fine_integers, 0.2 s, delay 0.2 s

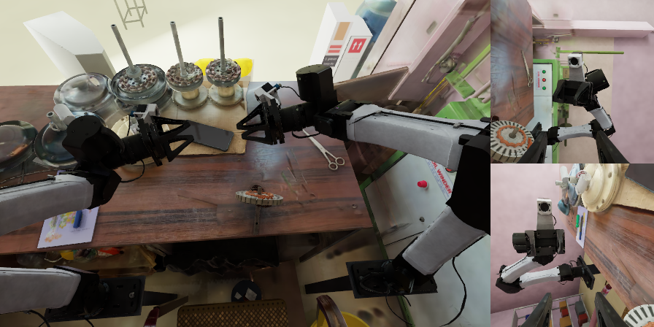R 326 0 204, -5 96 -28, 7 -28 -96, 44. L 316 135 217, 35 -94 0, 1 0 100, 50. Camera -26 36 652, 50 -6 -86, -6 -100 4
32595,27,20376,-18565,-955,-22,4399,31642,13492,21689,15543,2859,2711,5007

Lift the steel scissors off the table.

33811,-14895,16492,-23841,-2889,-95,4428,31642,13492,21689,15543,2859,2711,5032
